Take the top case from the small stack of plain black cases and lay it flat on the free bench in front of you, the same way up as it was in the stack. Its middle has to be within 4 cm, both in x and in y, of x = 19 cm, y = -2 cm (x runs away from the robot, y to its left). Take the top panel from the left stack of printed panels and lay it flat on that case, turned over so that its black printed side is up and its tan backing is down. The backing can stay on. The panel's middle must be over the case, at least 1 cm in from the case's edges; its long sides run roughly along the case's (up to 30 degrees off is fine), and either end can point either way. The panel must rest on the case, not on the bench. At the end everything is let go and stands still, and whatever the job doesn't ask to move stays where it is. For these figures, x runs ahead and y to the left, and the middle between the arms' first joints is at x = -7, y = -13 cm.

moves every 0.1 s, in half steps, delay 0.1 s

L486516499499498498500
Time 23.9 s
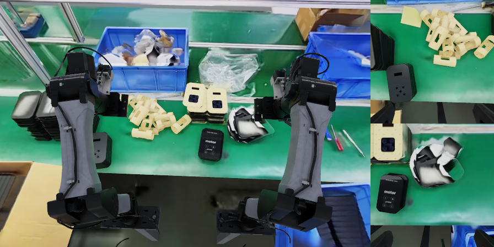C557 R568643351501590544600500497092 L440641354500588547600501497092

L470534497500496496500
L453552496499494494500
L450552498504498491500
L456540501509502492500
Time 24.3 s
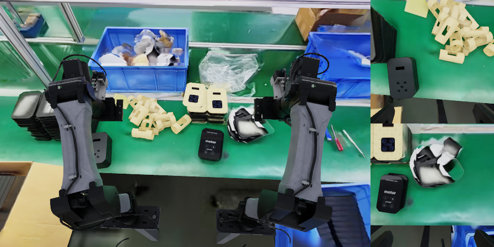C557 R568643351501590544600500497092 L433649352499591541600499504092

L458538504512504493500
L459540506512504493500
L457544507512504493500
L456546508511504491500
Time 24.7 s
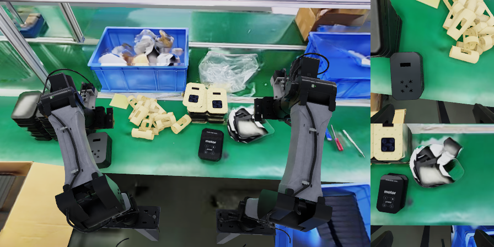C557 R568643351501590544600500497092 L424659350501592540599495510092

L454548509511504491500
L453552512510504489500
L452560513508504490500
L453564512507504489500
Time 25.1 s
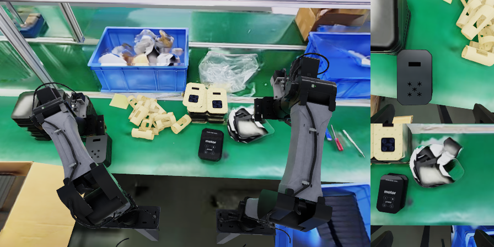C557 R568643351501590544600500497092 L415668349503591541599491514092

L454562514508504490500
L463562513508504493500
L473560514509506495500
L482552513509506495500
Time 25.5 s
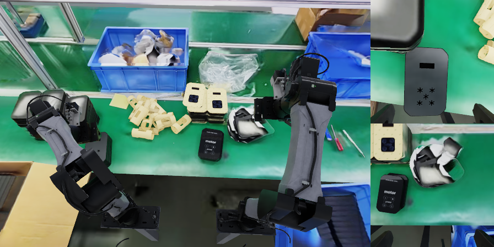C557 R568643351501590544600500497092 L407679348505591540598487517092

L485542514509506495500
L489530513510506497500
L496526512507506496500
L501524509507506496500
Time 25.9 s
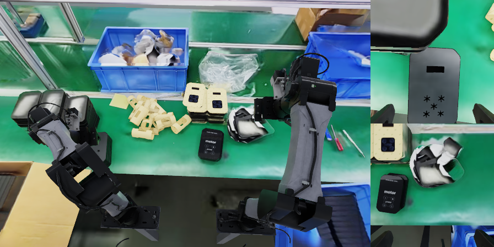C557 R568643351501590544600500497092 L404687349505591541598486517092

L502522508506506494500
L506522506506504494500
L506520506506504494500
L506522506506504494500
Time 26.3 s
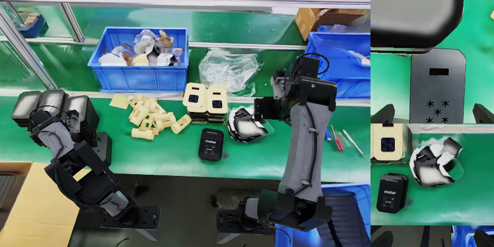C557 R568643351501590544600500497092 L403690349505591542598487517092

L506520506504504495500
L506514506504504495500
L508508505503504493500
L508504505503504493500
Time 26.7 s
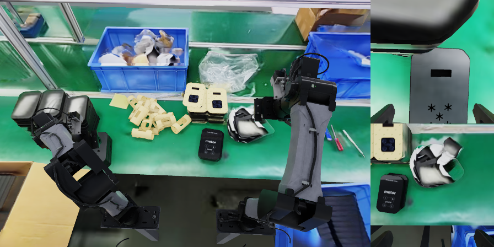C557 R568643351501590544600500497092 L402692349505591542598487517092

L509504504503504493500
L509504504503504493500
L509502504503504493500
L509504504503504493500
L509502504503504493500
L509504504503504493500
L509502504503504493500
L509502504503504493500
L509502504503504493500
L509504504503504493500
L509504504503504493500
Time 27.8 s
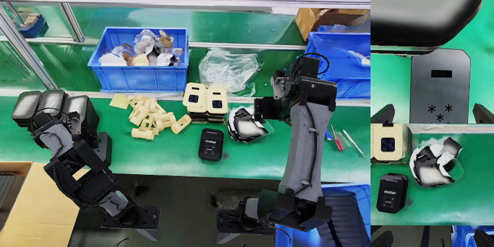C557 R568643351501590544600500497092 L402692349505591542598487517092

L508502502503504493500
L508502502504504495500
L508502502502504496500
L508502502502504496500
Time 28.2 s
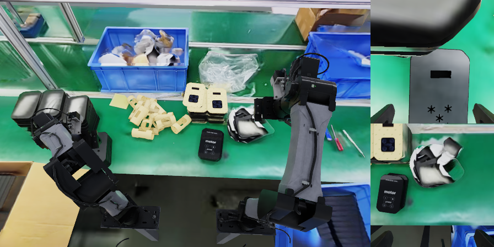C557 R568643351501590544600500497092 L402692349506590543598486516092

L508502502502504496500
L508502502502504496500
L508502502502504496500
L508502502501504495500
L508502502501502495500
L507502500
L507502500
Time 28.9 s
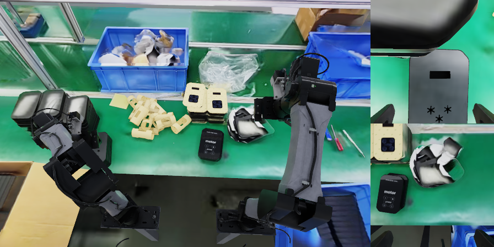C557 R568643351501590544600500497092 L403693350506590543598486515092

L505502501
L507506500
L507510500502502496500
L510518501
L512522500502504496500
L511524503501506497500
L510522505502506499500
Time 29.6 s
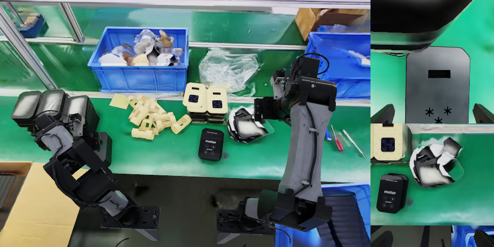C557 R568643351501590544600500497092 L403695349507590543598485515092

L510524505502506499500
L512524504
L519524500
L528522497497504495500
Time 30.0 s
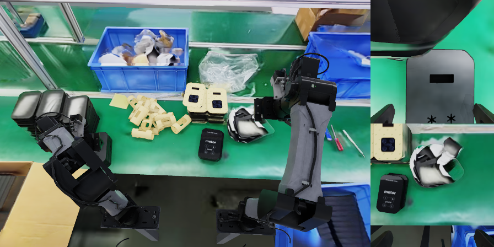C557 R568643351501590544600500497092 L403697350506589545598486513092

L534524494493502497500
L539524491490502499500
L538528486487500506500
L535530481486498511500
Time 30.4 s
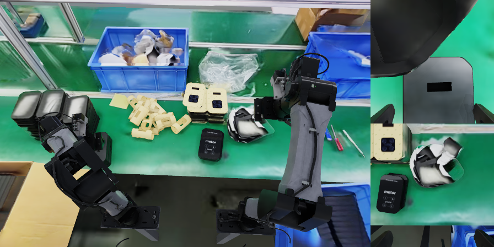C557 R568643351501590544600500497092 L404698353504587549599489511092

L528532476483496515500
L521532476483496518500
L513528476483494510500
L511526475484494505500
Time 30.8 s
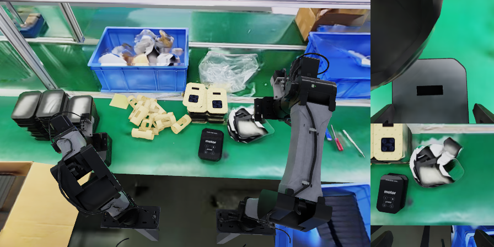C557 R568643351501590544600500497092 L407699353497587549600498509092

L510524473484494500500
L511524472485494498500
L516526472485494498500
L516526472484494496500
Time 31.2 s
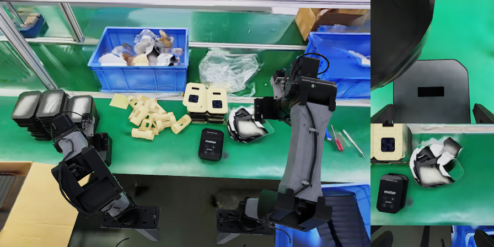C557 R568643351501590544600500497092 L406699354495587548600500510092

L516524472484494496500
L516524472484496496500
L517524471484496496500
L513518476488496496500
L509512480492498495500
L504508484497498495500
L500502488501498495500
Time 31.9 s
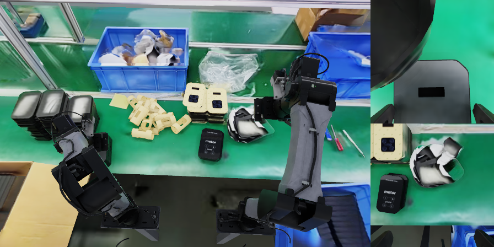C557 R568643351501590544600500497092 L406699354494587549599501510092

L499496494506500494500
L500494488511500491500
L503494482515500486500
L504492484513500487500
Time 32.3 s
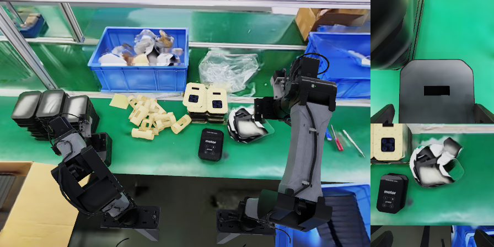C557 R568643351501590544600500497092 L405699353496586552599498512092

L504488484515500486500
L503482486520502486500
L504482488518502487500
L508482490519504489500
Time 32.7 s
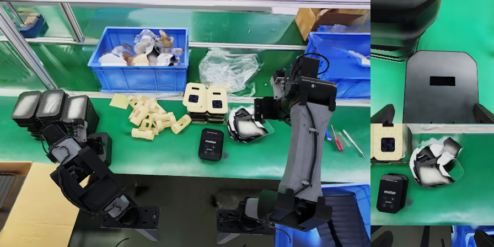C557 R568643351501590544600500497092 L403699350500583557598490515092

L513484494518506491500
L517492497515506493500
L515494502512504497500
L515492510510504501500
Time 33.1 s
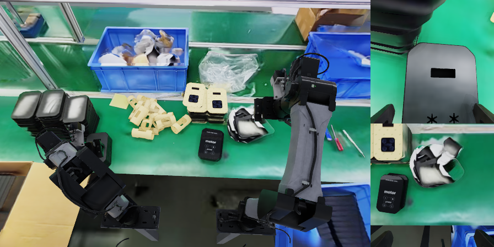C557 R568643351501590544600500497092 L404700347505580560598483514092

L513492511511504503500
L515488510509502504500
L518486510508502502500
L521488511506502506500
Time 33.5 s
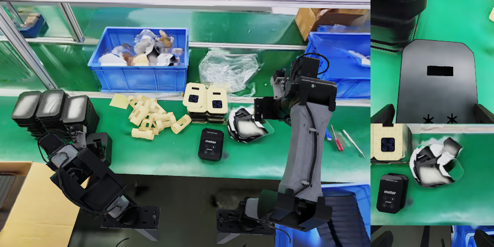C557 R568643351501590544600500497092 L405701347505579561598484513092

L521492511505502509500
L517496509505500516500
L511498507503500521500
L509500506500498523500
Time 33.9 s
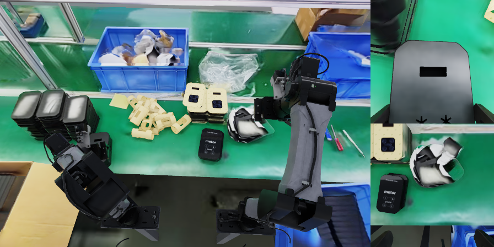C557 R568643351501590544600500497092 L408702348502578562599488511092

L506500506500498523500
L503498505500496516500
L499494503502496511500
L498492504501496506500
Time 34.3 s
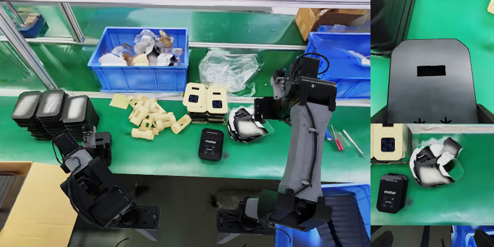C557 R568643351501590544600500497092 L409703348496579562599497510092

L498490504503496505500
L498490504
L498488504
L499488505
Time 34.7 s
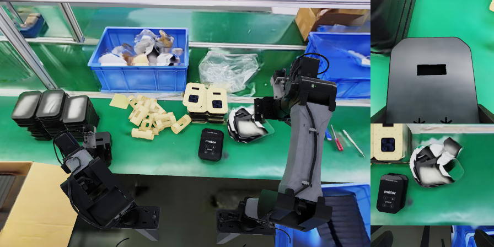C557 R568643351501590544600500497092 L409704348495579561599497511092

L498488504
L499488505
L499488505
L499488505
L498488504
L498488504
L498488504
L498490504
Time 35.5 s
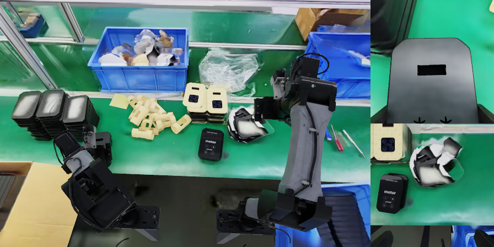C557 R568643351501590544600500497092 L409703348494578562599498512092

L498492504
L498492504
L498492504
L498492504
L498492504
L498492504
L499494503
hold
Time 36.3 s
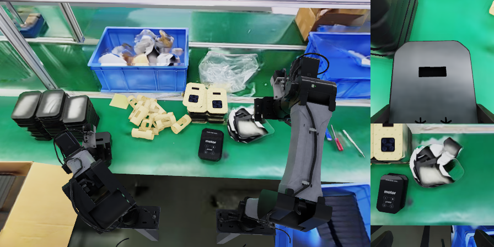C557 R568643351501590544600500497092 L409702349493578562599499512092

hold
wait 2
L498500501500500500494
L500500500500500500494
L500500500500502500488
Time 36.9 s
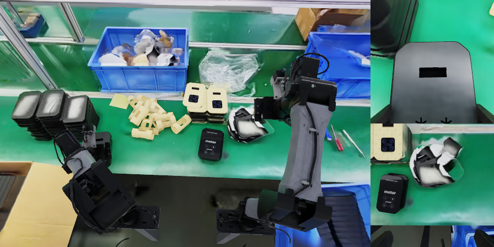C557 R568643351501590544600500497092 L409702349493578562599500512089

L500500500499502498488
L500500500500502500494
L501500502500502500494
L511478498500502500494
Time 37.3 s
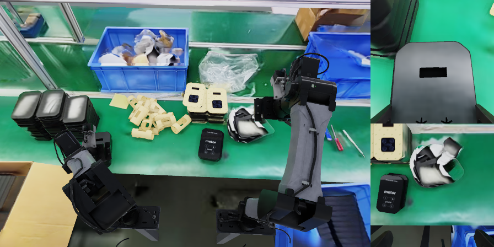C557 R568643351501590544600500497092 L409702349492578562599500512089

L520456495499502498504
L556436492
L585424490498504497500
L597448490498504497500
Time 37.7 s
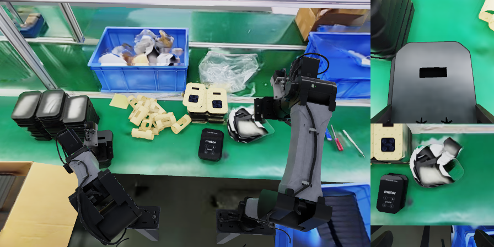C557 R568643351501590544600500497092 L414696349493577564599501510089

L592478486494502494500
L584508484489498493500
L556524480486494492500
L556526480487492494500
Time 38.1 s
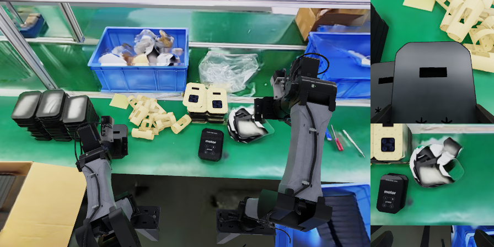C557 R568643351501590544600500497092 L431690350497575566600502502089

L556520485491492496500
L574516488495496499500
L549512489495492499500
L543512490495488499500
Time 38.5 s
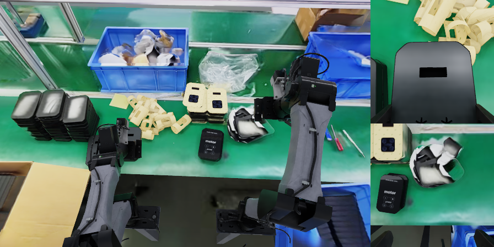C557 R568643351501590544600500497092 L444692348502576565600500497089

L546514491494488501500
L565516491494492501500
L543512493497490502500
L536512497497486502500
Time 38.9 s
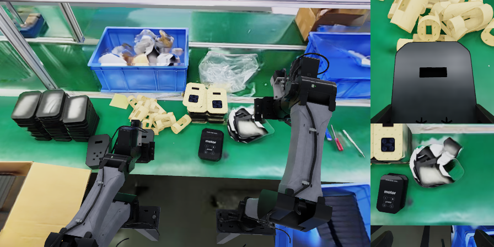C557 R568643351501590544600500497092 L456694347505577564600499493089

L542516500498486504500
L562516502498492504500
L542510507500490504500
L533516515505486501500
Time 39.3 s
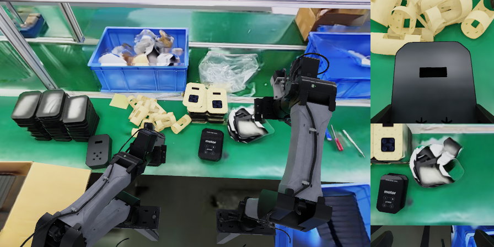C557 R568643351501590544600500497092 L467697345506580560600500491089

L531520521510486501500
L538530521510492501500
L529530517507492500500
L516524518509490499500
